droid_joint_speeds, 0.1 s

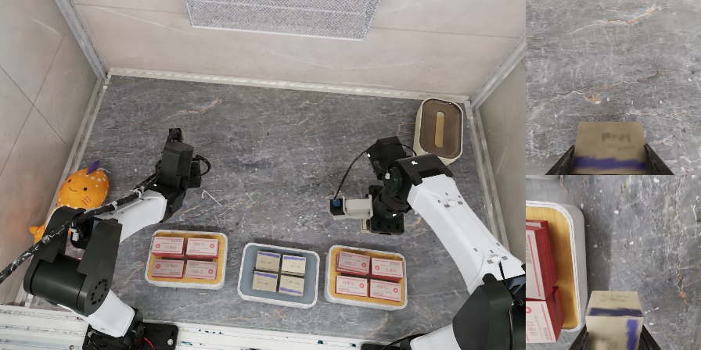R joints 19 95 77 -73 0 -72, 279 -212 129, -1 0 -100, 100 0 -1, 36. L joints -13 97 45 6 -17 -14, 418 257 64, 72 13 -68, 17 -99 -1, 52. Camera -25 29 917, 45 2 -89, 9 -100 2

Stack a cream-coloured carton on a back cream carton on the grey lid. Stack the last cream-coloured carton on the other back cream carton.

[0.00, 0.00, 0.00, 0.00, 0.00, 0.00, 0.79, 0.01, 0.14, -0.14, 0.27, 0.03, 0.00, 0.63]
